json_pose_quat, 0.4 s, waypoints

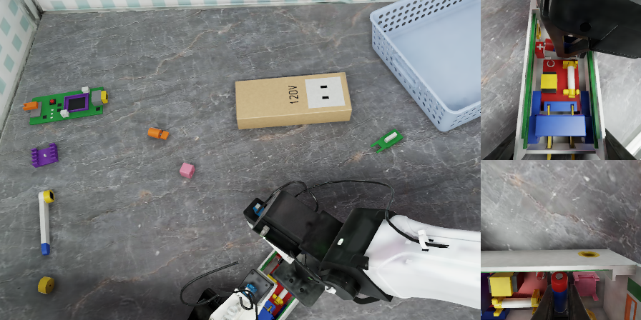R 184 -11 25, 20 22 -95, 79 -61 2, 13. L 102 59 33, 52 -40 -76, -62 -79 0, 72. Camera -1 5 713, 47 11 -88, 6 -99 -9
{"right": {"position": [0.184, -0.011, 0.025], "rotation": [0.056, -0.887, -0.436, -0.143], "gripper": 0.013}, "left": {"position": [0.102, 0.059, 0.033], "rotation": [0.114, 0.885, -0.306, 0.331], "gripper": 0.072}}

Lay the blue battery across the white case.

{"right": {"position": [0.183, -0.014, 0.020], "rotation": [0.019, -0.895, -0.441, -0.067], "gripper": 0.007}, "left": {"position": [0.106, 0.072, 0.027], "rotation": [0.085, 0.893, -0.294, 0.329], "gripper": 0.063}}
